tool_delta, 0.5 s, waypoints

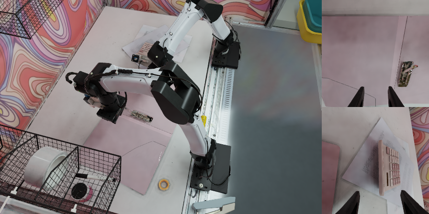R -46 743 695, -33 58 74, 25 -70 66, 61. L -173 714 376, 2 100 0, 41 -1 91, 35. Camera 810, 0 86 51, 100 0 0

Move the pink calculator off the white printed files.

R494505558500499500481 L500500500500500500501
